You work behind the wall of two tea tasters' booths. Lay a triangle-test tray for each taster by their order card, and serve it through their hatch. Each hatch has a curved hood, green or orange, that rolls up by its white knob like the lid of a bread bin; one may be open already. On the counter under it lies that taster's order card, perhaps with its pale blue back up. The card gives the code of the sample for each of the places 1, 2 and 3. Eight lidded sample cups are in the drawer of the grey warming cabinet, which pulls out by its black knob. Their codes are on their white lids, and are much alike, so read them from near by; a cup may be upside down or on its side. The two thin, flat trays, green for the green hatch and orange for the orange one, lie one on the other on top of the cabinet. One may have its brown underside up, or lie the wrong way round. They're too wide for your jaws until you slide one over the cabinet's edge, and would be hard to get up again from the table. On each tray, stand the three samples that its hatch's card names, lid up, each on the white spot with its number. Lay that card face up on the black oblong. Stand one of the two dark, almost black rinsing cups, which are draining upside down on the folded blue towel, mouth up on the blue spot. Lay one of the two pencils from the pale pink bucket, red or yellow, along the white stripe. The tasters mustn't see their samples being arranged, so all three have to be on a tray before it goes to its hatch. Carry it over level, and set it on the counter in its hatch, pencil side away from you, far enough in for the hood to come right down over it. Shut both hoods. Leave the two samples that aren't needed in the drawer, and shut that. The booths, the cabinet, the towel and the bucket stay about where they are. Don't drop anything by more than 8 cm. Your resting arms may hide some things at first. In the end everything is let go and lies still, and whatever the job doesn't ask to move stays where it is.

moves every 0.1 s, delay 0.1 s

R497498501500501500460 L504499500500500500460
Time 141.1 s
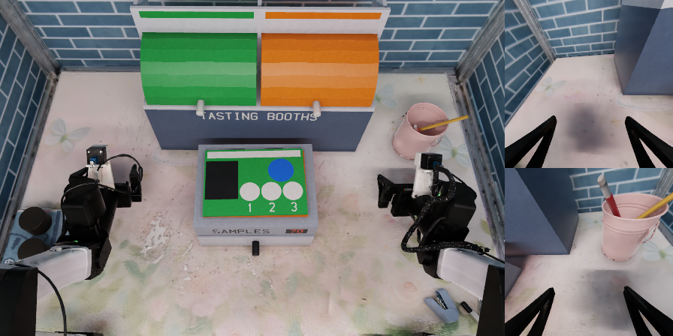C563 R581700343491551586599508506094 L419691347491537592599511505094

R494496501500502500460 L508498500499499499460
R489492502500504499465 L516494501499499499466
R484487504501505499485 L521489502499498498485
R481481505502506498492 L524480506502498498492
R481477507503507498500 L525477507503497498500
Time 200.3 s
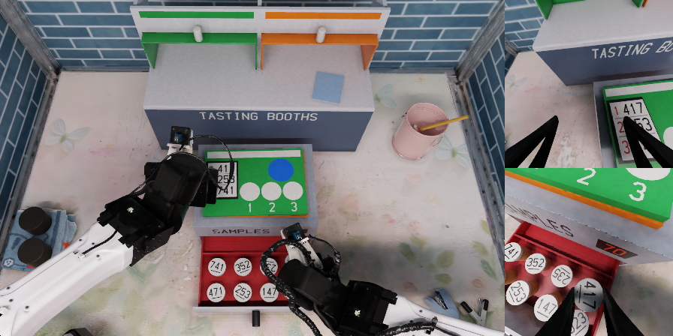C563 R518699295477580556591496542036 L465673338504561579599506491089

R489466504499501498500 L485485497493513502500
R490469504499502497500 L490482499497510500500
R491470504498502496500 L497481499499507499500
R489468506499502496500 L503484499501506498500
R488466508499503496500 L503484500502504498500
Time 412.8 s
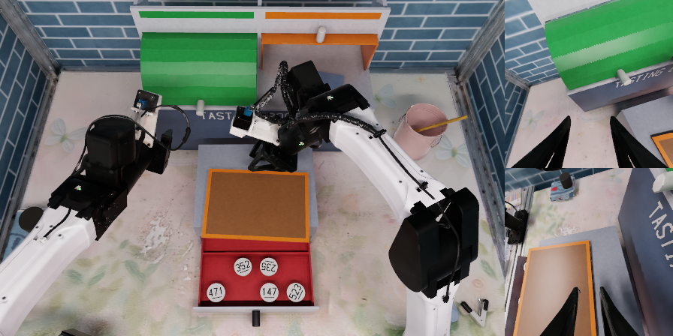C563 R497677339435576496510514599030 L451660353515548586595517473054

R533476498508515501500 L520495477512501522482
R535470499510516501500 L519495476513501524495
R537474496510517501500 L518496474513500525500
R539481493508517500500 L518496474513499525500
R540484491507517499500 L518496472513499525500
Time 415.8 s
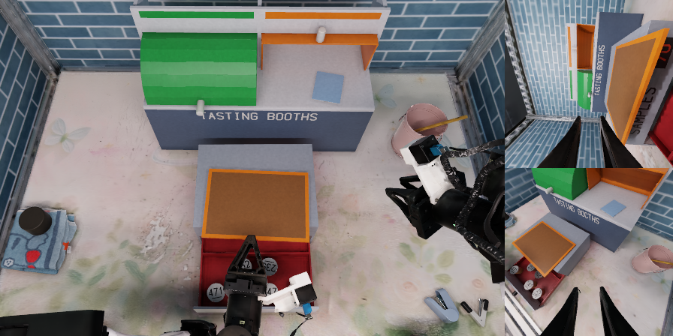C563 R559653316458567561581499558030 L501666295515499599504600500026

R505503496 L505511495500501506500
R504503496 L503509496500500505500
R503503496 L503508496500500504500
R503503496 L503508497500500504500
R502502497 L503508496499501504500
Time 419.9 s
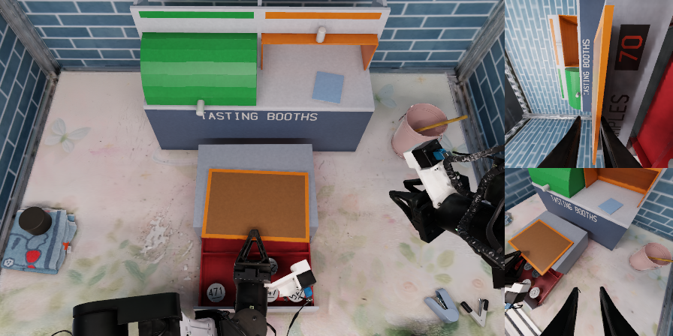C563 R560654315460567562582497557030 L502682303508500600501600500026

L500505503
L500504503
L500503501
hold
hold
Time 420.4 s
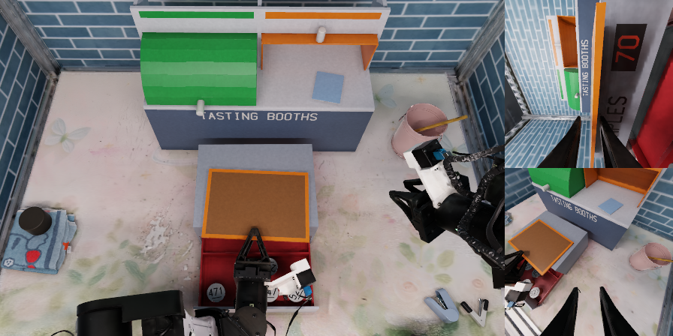C563 R560654315460567562582497557030 L502683304509500600501600500026

hold
L499501500500499502474
L499501500500499502474
L499501500500499501492
hold
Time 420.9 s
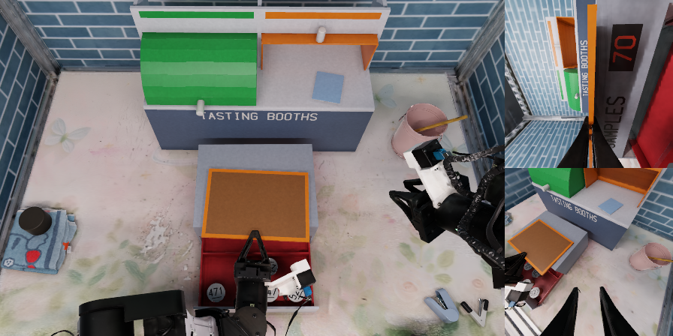C563 R560654315460567562582497557030 L502684304509500600499600500005

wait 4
L500494500500500501496
L500490500499500503496
L500476500499500505496
L500463500499500505496
L500444500500500501496
L501432500500500498496
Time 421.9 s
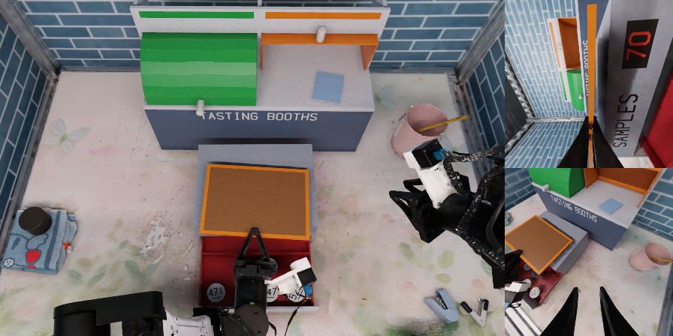C563 R560654315460567562582497557030 L502679304509501600495600500005

L500429500500500498496
L499432500500500499496
L498459500499500480496
L498484500497500460496
L499500500496501442496
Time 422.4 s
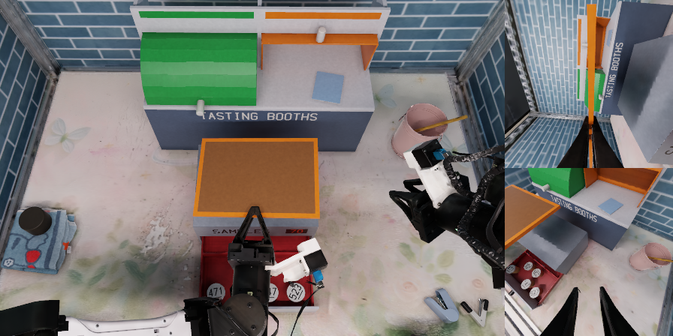C563 R560654315460567562582497557030 L502651304509498600512599501005

L499500500497500430496
L499496500497500422496
L499495500497500418496
L499495500497500417496
L499494500497500416496
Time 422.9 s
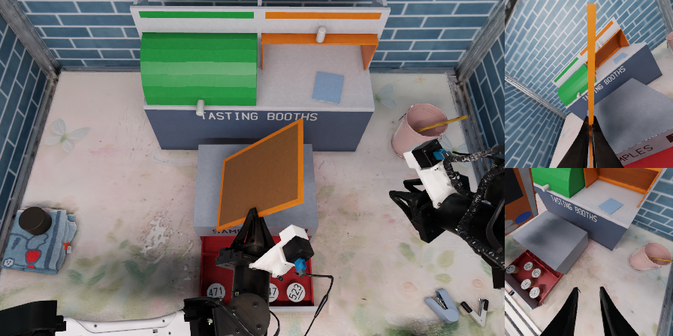C563 R560654315460567562582497557030 L500651304508498600580560495005

L499493500498500416496
L499493500498500416496
L499493500498500415496
L499494500497500415496
L499494500497500415496
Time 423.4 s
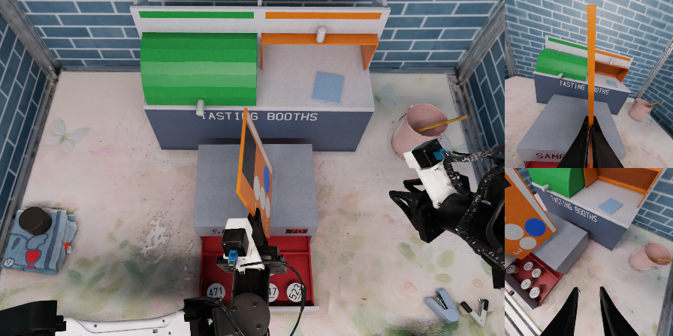C563 R560654315460567562582497557030 L498652305506498600594467494005

L499494500497500416496
L499494500497500416496
L499494500498500417496
L499494500498500439496
L499494500499500462496
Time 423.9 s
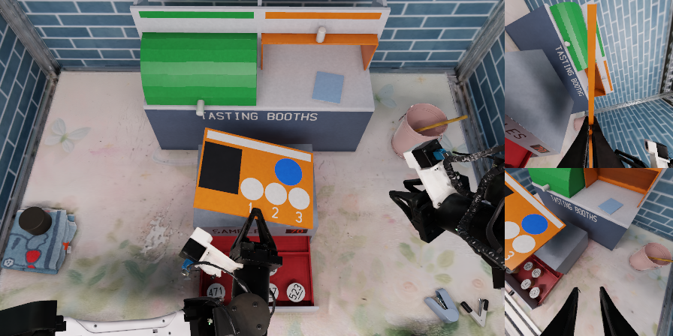C563 R560654315460567562582497557030 L497655305504500600526403499005

L499494500500500480496
L499494500500500490496
L499495500500500494496
L499495500500500496496
L499495500
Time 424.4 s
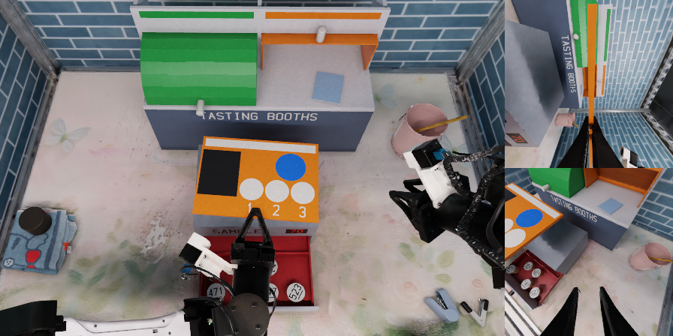C563 R560654315460567562582497557030 L497655305504500600502400500005

L499495500
L499495500
L499496500
hold
hold
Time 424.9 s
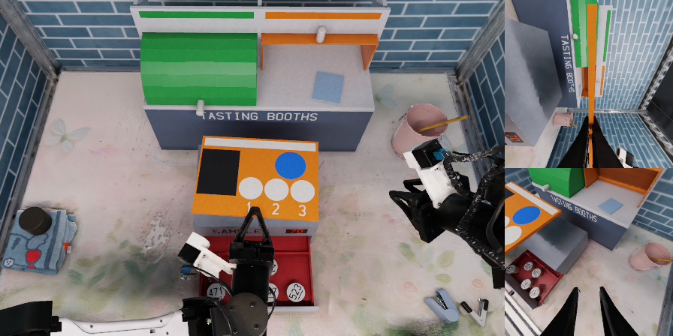C563 R560654315460567562582497557030 L497654305504500600500400500005

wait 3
L500503500500500499496
L500506500500500498496
L500515500501499496496
L501523500501499494496
L500537500501499496496
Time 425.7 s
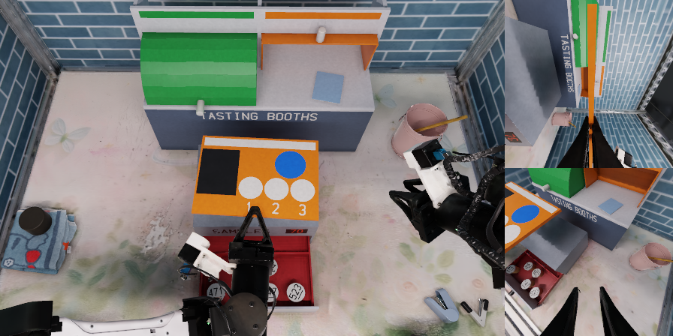C563 R560654315460567562582497557030 L497654305504500600497400500005

L499546499
L498548499500499499496
L498546499
L498532499
L497529499500499498496
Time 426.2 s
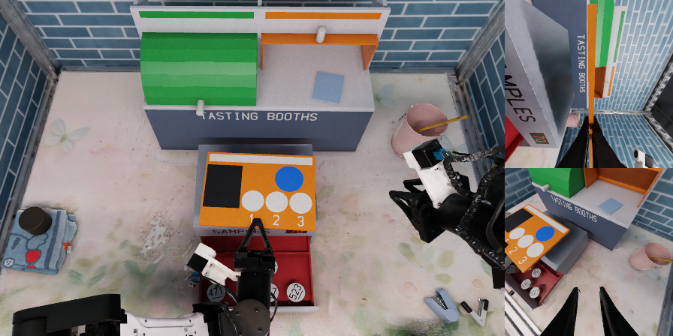C563 R560654315460567562582497557030 L498671305503500600499400500005

L496526499
L496529499500499500496
L495529499
L495521499
L495517499
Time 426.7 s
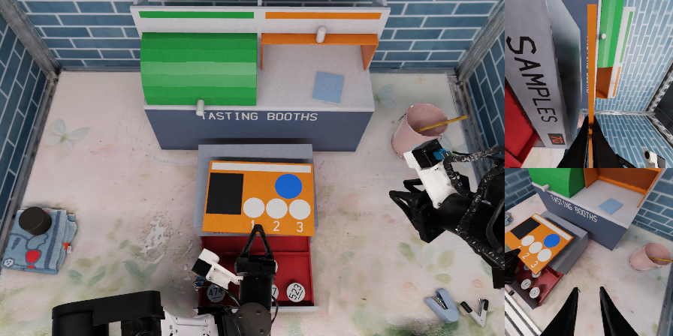C563 R560654315460567562582497557030 L498679305502500600498400500005

L495516500
L495518500
L495519500499500503496
L495518500499500503496
L495518500499500504496
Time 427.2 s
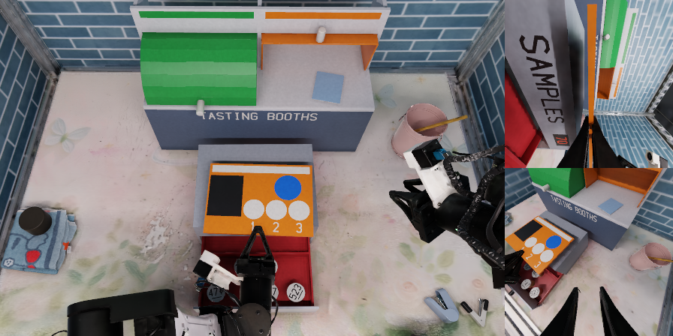C563 R560654315460567562582497557030 L498681305502500600497400500005

L494519500499500504496
L494517499499500504496
L495514499
L495512498
L495512499
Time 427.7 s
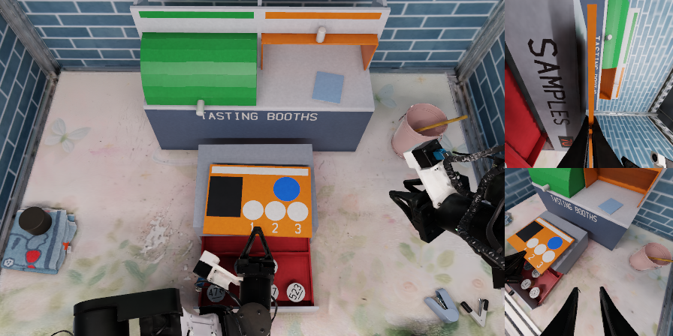C563 R560654315460567562582497557030 L498683306502500600499400500005

L495512499
L495512498
L496510499
L498505499
hold
hold
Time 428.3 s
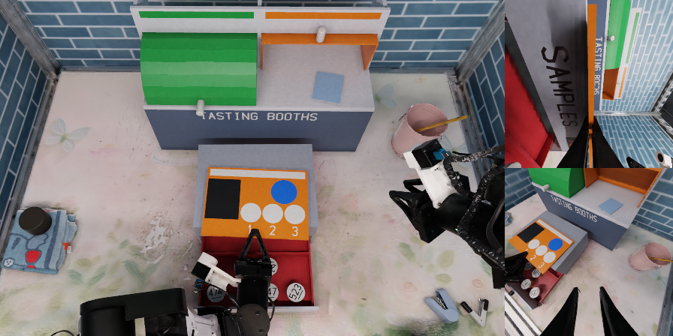C563 R560654315460567562582497557030 L497686305502500600501400500005

hold
hold
hold
R500499500500500500540 L500500500500501500522
R500500500500500500540 L500500500500500500522
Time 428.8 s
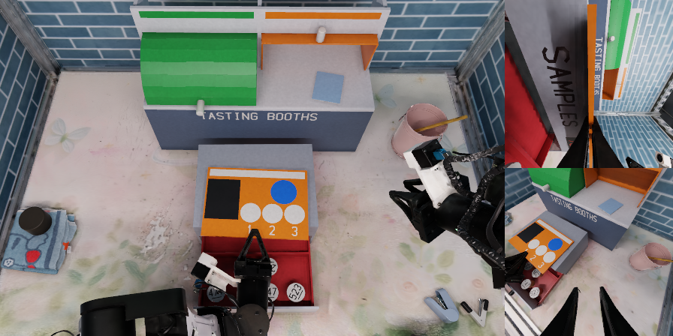C563 R560654315460567562582497557039 L496686305502500600500400500007

R500499500500500500531 L500500500500500500516
R500500500500500500511
R500499500500500500506
hold
hold
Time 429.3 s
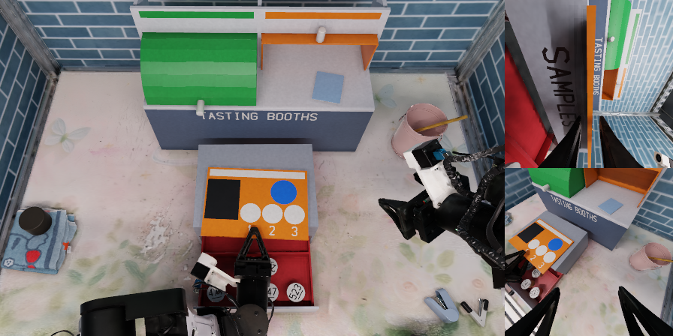C563 R560654315460567562582497557079 L496686305502500600500400500025

hold
R500498506501504500500 L501500495500501501500
R499497513502507500500 L501500490500502500500
R495498525504512500500 L500500477500505500500
R491500535504515501500 L500499465500507500500
R493500541505520501500 L500496471500505499500
R499497545506524502500 L499491483501502497500
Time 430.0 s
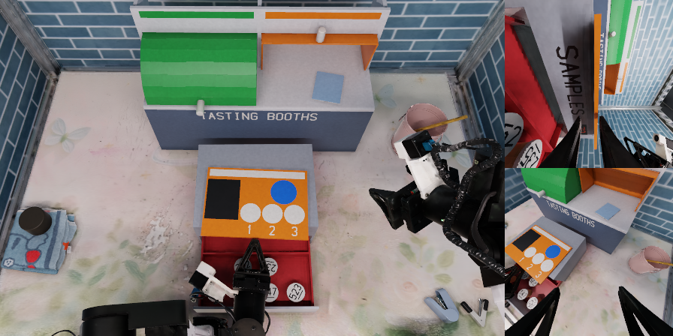C563 R556654320463566565586496552079 L497688299508501600504400501025

R501494545508525502500 L498490495501499495500
R501492545509525502500 L497492498501499497500
R498494545508524502500 L497493498
R496494544508524502500 L497495498
R495491544509524502500 L498495498
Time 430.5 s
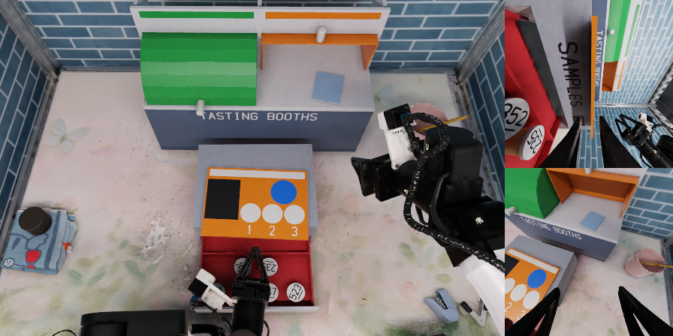C563 R552657335478564574595496532079 L497687296510500600501400500025

R495485544510524503500 L498495498
R494481545512523503500 L498496499
R494482545511523503500 L499496499
R491486544510522502500 L500497499
R489488545509522502500 L501497499
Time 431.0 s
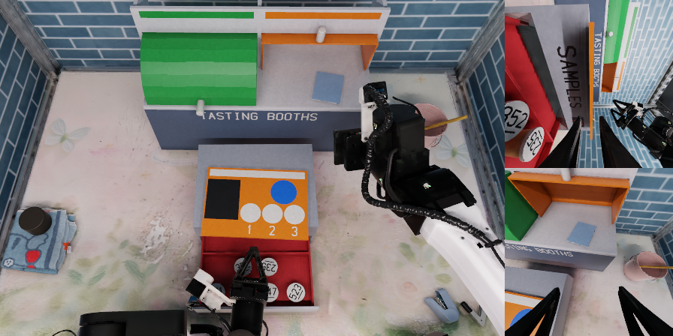C563 R548659350495562578599495511079 L496686296508500600501400500025

R488490543509521502500
R490490540509520502500
R494489531508517501500
R496488526508515501500
R497488522507514501500
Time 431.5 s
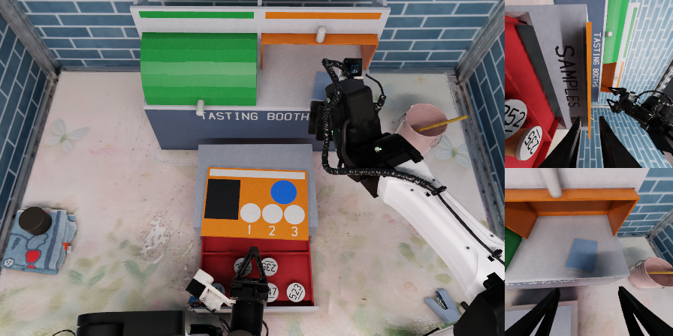C563 R542661364509559580600495493079 L496686296509500600501400500025

R496490519506512501500
R497493516505510500500
R498495512504509500500
R499496510504508499500
R498496510503508499500
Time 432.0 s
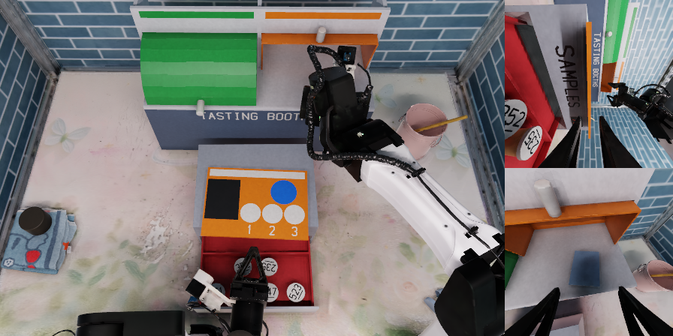C563 R540659371516556581599497483079 L496686296509500600501400500025

R499496507503506499500
R498496507503505499500
R498496506502504499500
R498496506502504499500
R498496504502504499500
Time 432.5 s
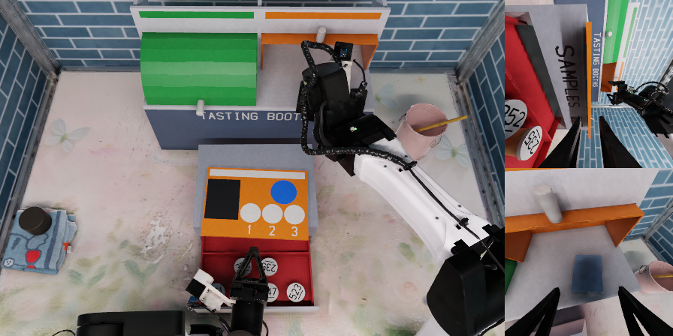C563 R539659373518555582598497481079 L496686296509500600501400500025

R500498501502504499500
R500498501502503499500
R500498501501503499500
R501498501501503499500
R500498501501503499500
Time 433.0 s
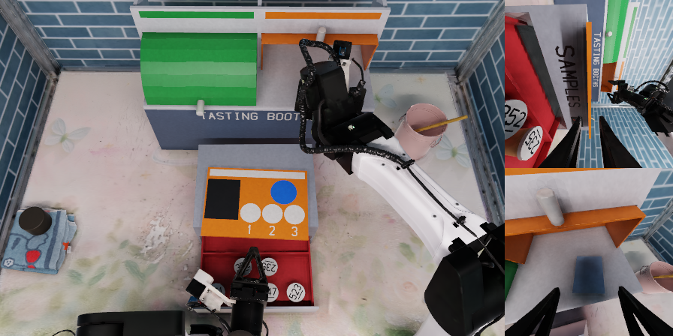C563 R538659374519555582598497480079 L496686296509500600501400500025

hold
hold
hold
hold
hold
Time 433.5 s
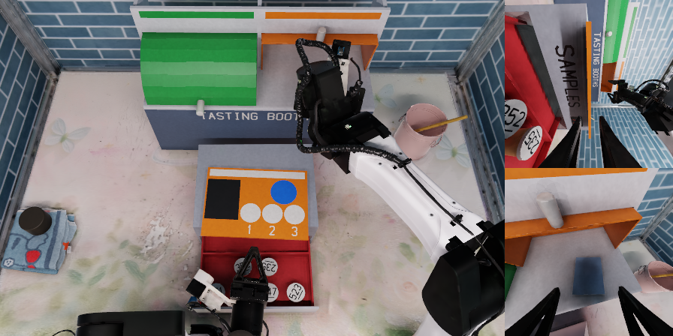C563 R539659374521554582597496477079 L496686296509500600501400500025

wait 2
R500502503
R500504506501500501500
R501511512
R502515516502501501500
R501512514503500501500
R502512512503500501500
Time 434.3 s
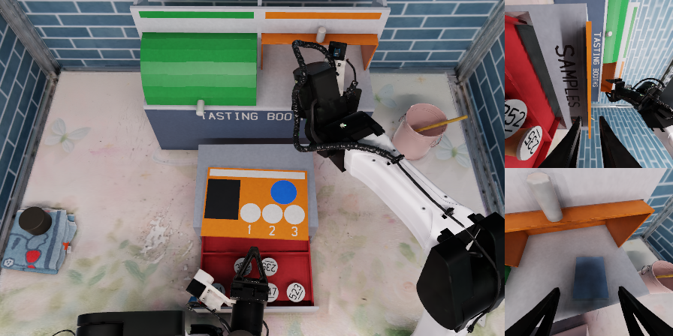C563 R538663376522554581597496477079 L496686296509500600501400500025

R503510510503500501500
R503511508
R503516506
R503517504
R504516503
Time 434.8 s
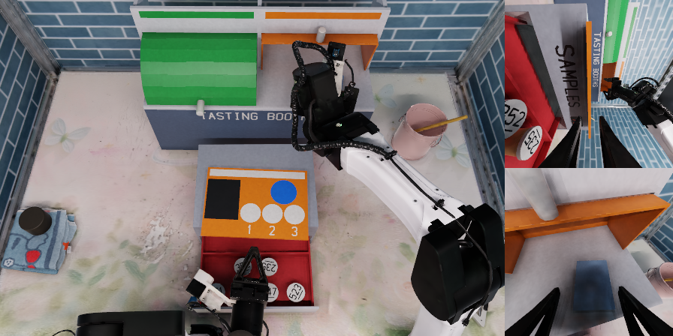C563 R538665379522552582597498476079 L496686296509500600501400500025

R504516502
R504515502
R504515501498499499500
R503512501
R503510501
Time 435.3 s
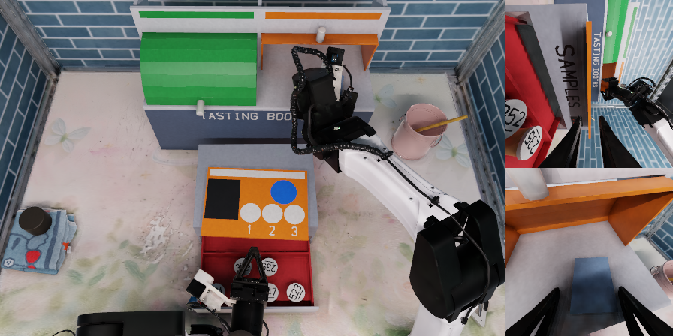C563 R538668380522553582597497475079 L496686296509500600501400500025

R503508500
R503508500
R503507500
R503507500
R503507500
R501505500
R501505499
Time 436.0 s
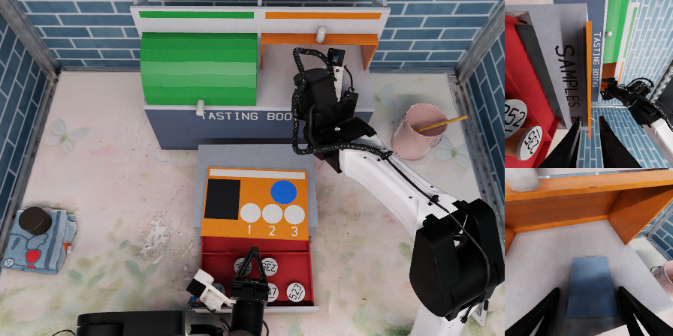C563 R539669380522553582597497476079 L496686296509500600501400500025

R501505498
R501505498
R501505498
R501505497
R501505497
R501505497
R501504498498500499495
R501504497498500499495
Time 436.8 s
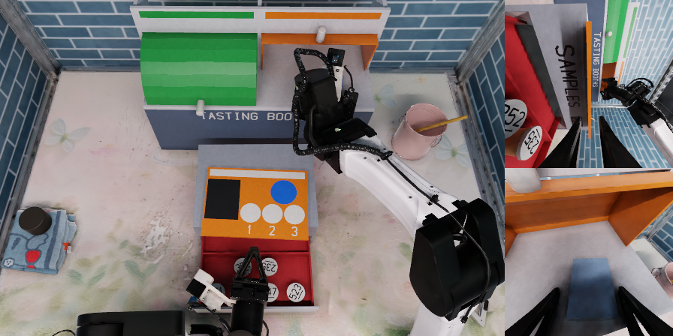C563 R539669380522552583597497476079 L496686296509500600501400500025

R501505497498500499494
R501505497498500499494
R500504497498500499494
R500504497498500499494
R500504497498500499494
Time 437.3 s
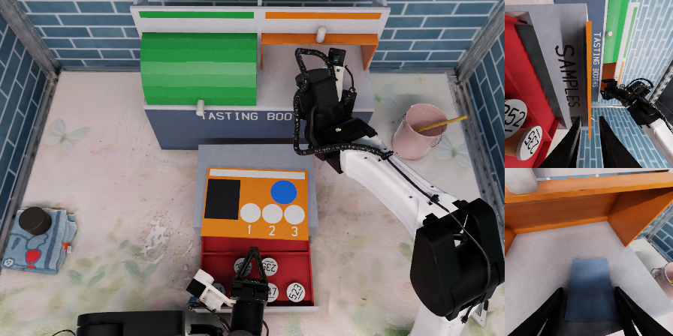C563 R539669381522552583597497476069 L496686296509500600501400500025

R499504497498500499494
R500504497498500499494
R499504497498500500494
R499505497498500500494
R499505497498500500494
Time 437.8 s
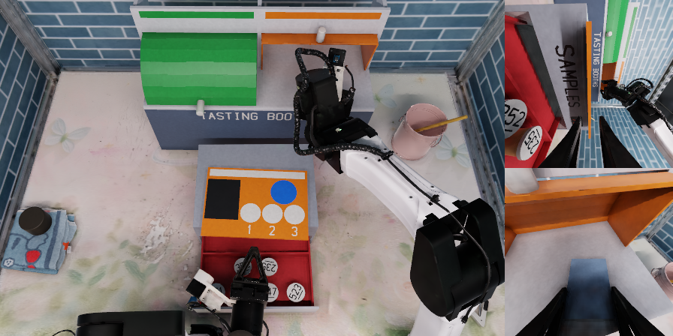C563 R539669380522552583597497476060 L496686296509500600501400500025

R499504497498500500495
R499504498498500500495
R500503498499500500507
R500503498
R500503498
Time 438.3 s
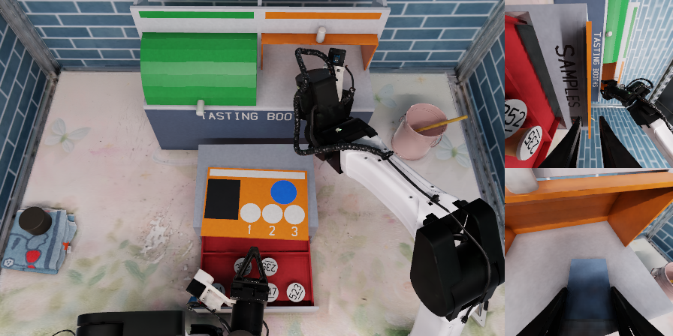C563 R539669380522552583597497476059 L496686296509500600501400500025

R500503499
R501501498498500499500
R502499497
R502489497
R501479497
R501477498
R500475501501500500500
R499477503503500501500
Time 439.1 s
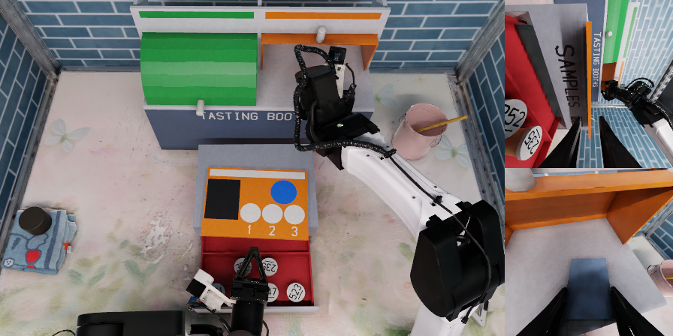C563 R540669379523556580597495476059 L496686296509500600501400500025

R499477504505500501500
R498477505506500501500
R499477505506500501500
R499477506506500501500
R499477506506500501500
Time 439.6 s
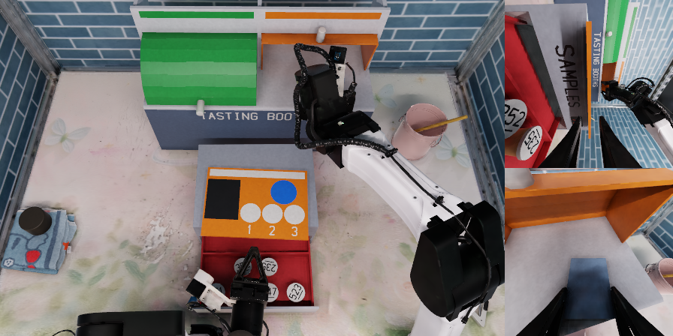C563 R540669378523557579597495476059 L496686296509500600501400500025

R498478506506500501500
R498478506507500501500
R498479507507500502500
R499481506507500502500
R499483506507500502500
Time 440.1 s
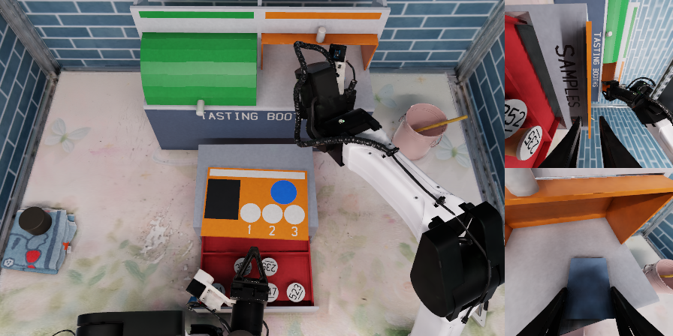C563 R540668378523558578597494476059 L496686296509500600501400500025

R499486504506500502500
R500489503504501502500
R500492501
R501496500
hold
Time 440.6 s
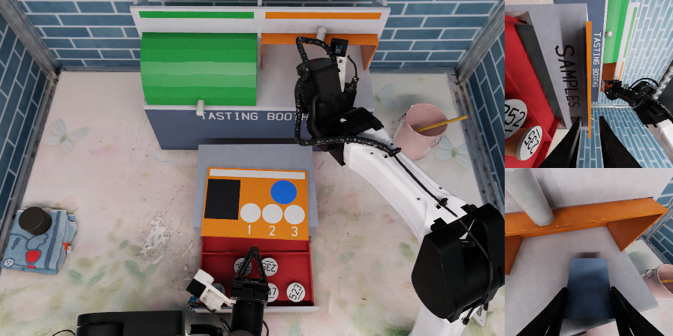C563 R539664380522554581597496477059 L496686296509500600501400500025

hold
hold
hold
R499503494495500501500 L502496500499504501540
R498505489491500503500 L504491500499508503540
R496504480483500506500 L506481499498515506537
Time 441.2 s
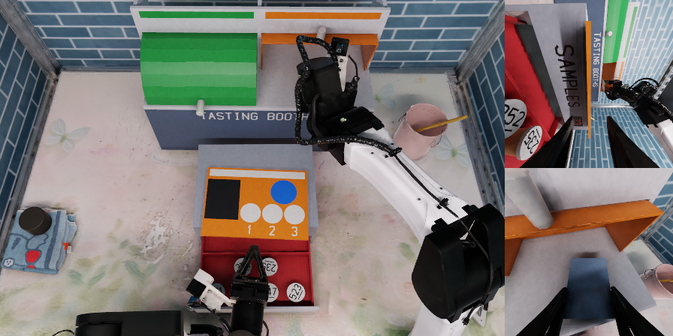C563 R540663380522554581597497475059 L496685296510500600501400500055

R492506472477499509500 L507476499498520510517
R487506467474498512500 L507473499497525512508
R483513462471497513500 L505474500496526514500
R480521462471496513500 L499477501496525512500
R477528464471495512500 L494481500496524510500
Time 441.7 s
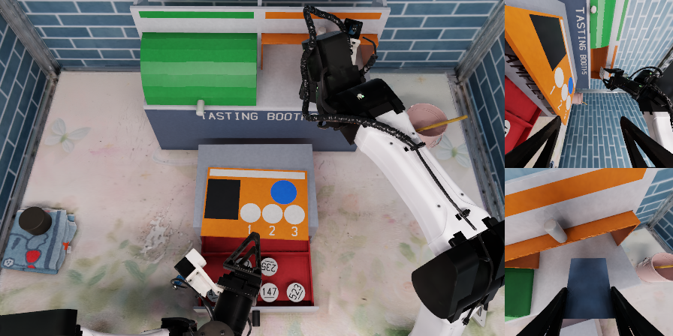C563 R537651373512567574596510475059 L497667296532501595501400501081

R478535469473495510500 L493491499497521509500
R475535469475494511500 L487496499497521508500
R473530469476493513500 L482498499497521506500
R475525474480494511500 L483501499497518505500
R474521473480494512500 L480503498498518503500
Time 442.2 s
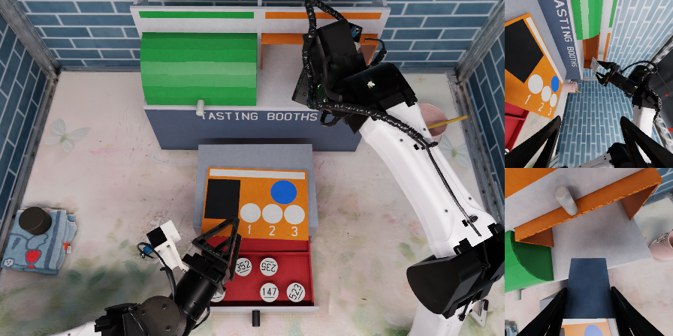C563 R529650364496579561595522477059 L488655299552500586500400501081

R473523471479494512500 L479508498498518504500
R475526473479494510500 L481513498498515505500
R473526470477494511500 L479508497499517503500
R472526467475494512500 L478509497499519503500
R477527472478495509500 L484515498498516504500
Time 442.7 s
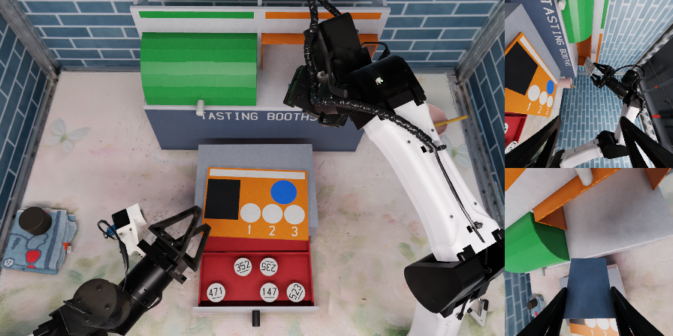C563 R522647356479584550591536478059 L474650302562496579496400498081

R476528469476496510500 L500514491513515521500
R475529465474496510500 L516514486527514538500
R472526461471496512500 L512510490542509550500
R470525459470495513500 L506506495551505555500
R470524459469496513500 L504504497556503557500
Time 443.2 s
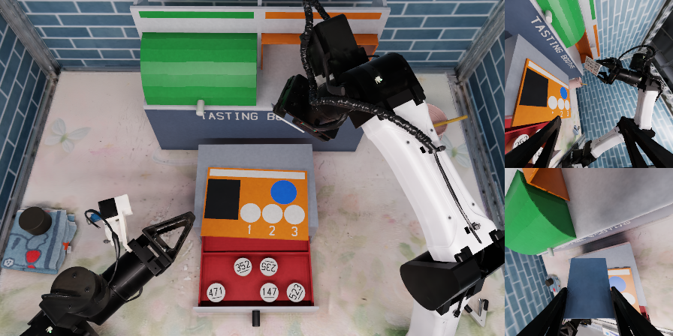C563 R514648347464587534585545473059 L471652302569499572527407473081

R470523458468496513500 L503502498558503558500
R470521458467497513500 L502502499559502559500
R469519458467497513500 L502501499560502559500
R470518458467497512500 L502501499560502559500
R470516459467498512500 L502501499560502559500
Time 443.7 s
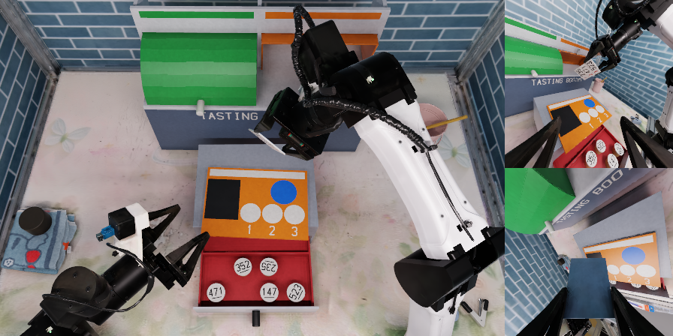C563 R505649335447584510576552462059 L472650301572498570568478430081

R470516459466498511500 L502501499544502543500
R470517459465498511500 L502501499528501527500
R471520459465497510500 L502501499515501514500
R473521462466497509500 L501501500508501507500
R477516470472497508500 L501501500505501504500
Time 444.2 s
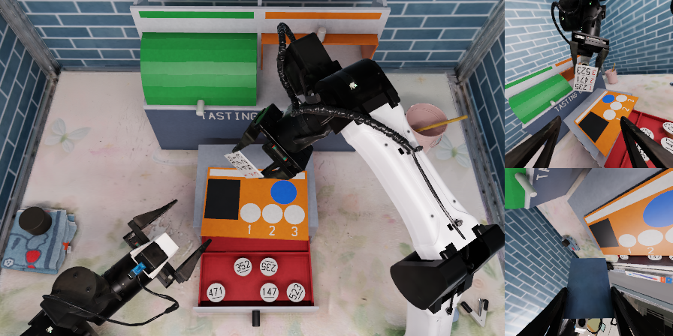C563 R495649322435575487569551448059 L474649299573498568564537433081

R480511474477498508500 L501501500503501502500
R482510477480498507500
R485510477482498506500
R487504479485497507500
R489501480487497507500 L500497501
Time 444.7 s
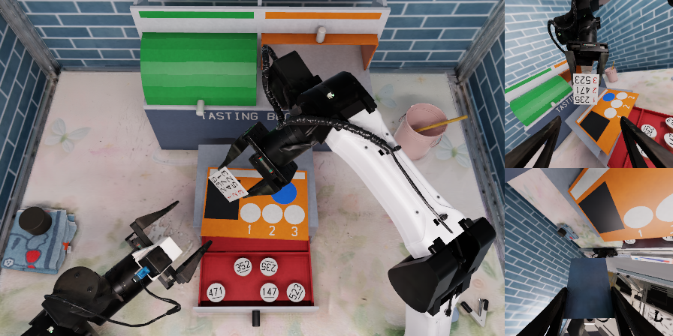C563 R488652316429566474565546439059 L474650299574499567562541433081

R491499481487498507500 L500498501
R493501482488498505500
R495503482489497503500
R496505482489497502500
R497506483490497502500
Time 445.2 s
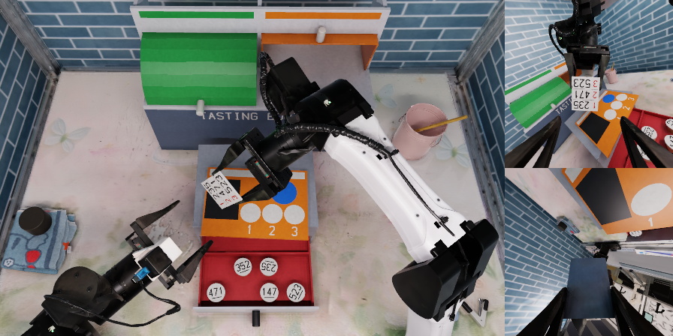C563 R486652313426560470563546437059 L475650299574498567562541433081

R498505485490497501500
R498503487492498501500
R498502488492498501500
R499502488492498501500
R499503488492497501500
